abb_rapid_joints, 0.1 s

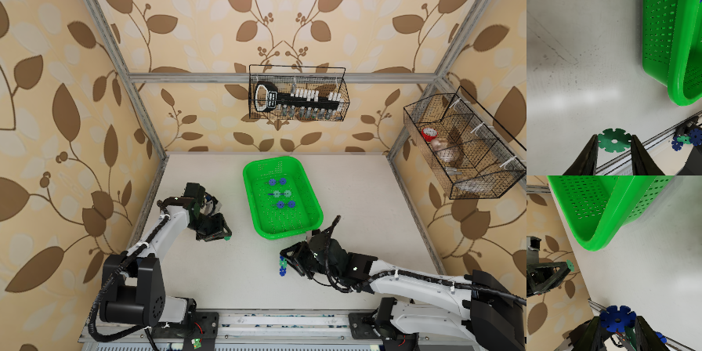R joints 58 67 32 -1 -3 91, 176 -8 123, 38 71 -60, -34 -50 -80, 31. L joints -5 81 56 -55 31 -13, 256 197 113, 9 -53 -85, 7 -84 53, 31. Camera -114 63 882, 64 0 -77, 0 -100 0
T_ROB_R: MoveAbsJ [58.3,67.3,31.6,-1.1,-2.7,91.3], vmax, fine, tool0;
T_ROB_R: g_MoveTo 31.3;
T_ROB_L: MoveAbsJ [-4.7,81.4,55.8,-54.9,31.4,-12.8], vmax, fine, tool0;
T_ROB_L: g_MoveTo 31.1;

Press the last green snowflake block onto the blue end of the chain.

T_ROB_R: g_MoveTo 20.4;
T_ROB_L: MoveAbsJ [-12.6,74.8,52.0,-42.4,34.7,-35.1], vmax, fine, tool0;
T_ROB_L: g_MoveTo 19.9;
